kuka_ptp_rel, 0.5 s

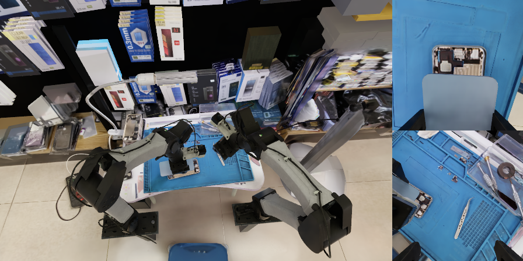R joints 21 58 50 -48 -10 -15, 236 -125 169, 43 36 -83, 63 -77 -1, 81. L joints -42 92 57 -47 8 38, 208 38 55, 1 -19 -98, -99 -15 2, 66. Camera -151 -7 920, 51 -3 -86, -9 -100 -2

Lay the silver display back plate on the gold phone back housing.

R: GRIP(82.0)
L: PTP_REL {A1 -1.52, A2 2.49, A3 -0.23, A4 2.89, A5 -0.22, A6 -1.52}
L: GRIP(55.9)
